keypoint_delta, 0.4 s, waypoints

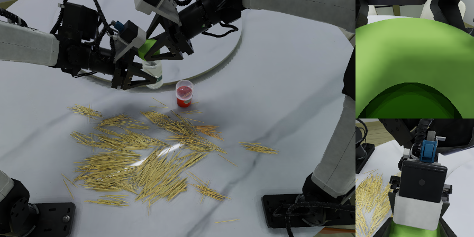R -56 351 399, -85 51 -17, -20 -1 98, 48. L -53 424 396, 94 33 2, 3 -3 -100, 46. Camera 561, 2 85 53, 100 -3 0

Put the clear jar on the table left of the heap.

R503499498497502512502502492 L500496499501498516501496493
